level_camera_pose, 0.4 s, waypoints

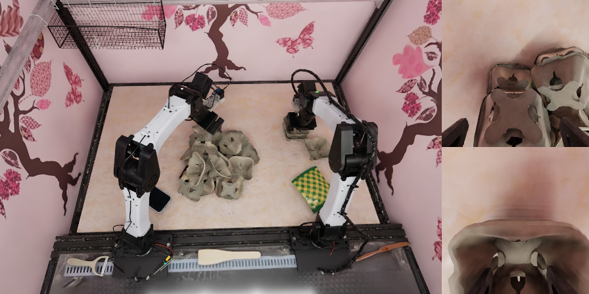R 319 854 572, 0 98 20, 100 -1 5, 53. L -43 767 540, 25 93 28, 76 -1 -65, 92. Camera 917, 0 87 49, 100 0 0
R580714393500598520600499505053 L489692385525593528576499435092

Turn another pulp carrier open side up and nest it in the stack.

R580718392501598519600499505065 L490697385525593526576498435087
